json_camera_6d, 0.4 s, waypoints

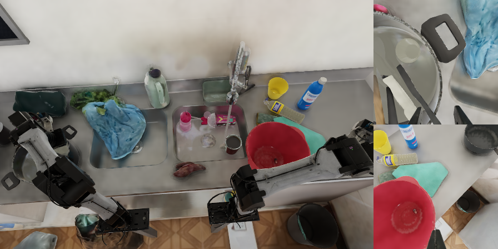R 480 83 689, 42 -7 91, 77 55 -31, 0. L -533 77 903, -11 19 97, 92 -35 18, 36. Camera 988, -2 -51 -86
{"right": {"position": [0.480, 0.083, 0.689], "rotation": [0.480, -0.829, -0.287, 0.771, 0.554, -0.314], "gripper": 0.000}, "left": {"position": [-0.533, 0.077, 0.903], "rotation": [-0.374, -0.918, 0.135, 0.920, -0.349, 0.177], "gripper": 0.036}}

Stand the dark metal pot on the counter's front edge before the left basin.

{"right": {"position": [0.482, 0.085, 0.685], "rotation": [0.483, -0.830, -0.280, 0.761, 0.556, -0.335], "gripper": 0.000}, "left": {"position": [-0.533, 0.077, 0.903], "rotation": [-0.373, -0.918, 0.135, 0.921, -0.349, 0.177], "gripper": 0.036}}
